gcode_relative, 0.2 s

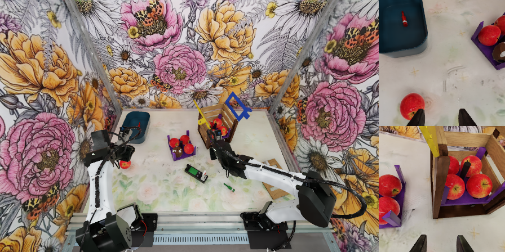R 332 -85 165, 85 13 -51, 20 -98 9, 32. L 278 346 203, 64 -18 -75, -26 -97 1, 36. Camera -138 63 879, 64 -1 -77, 0 -100 1

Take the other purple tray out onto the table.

T1 G91 G1 X22.0 Y-15.6 Z5.8 A-0.3 B4.5 C1.6 S31.9
T2 G91 G1 X0.0 Y0.0 Z0.0 A0.0 B0.0 C0.0 S36.3
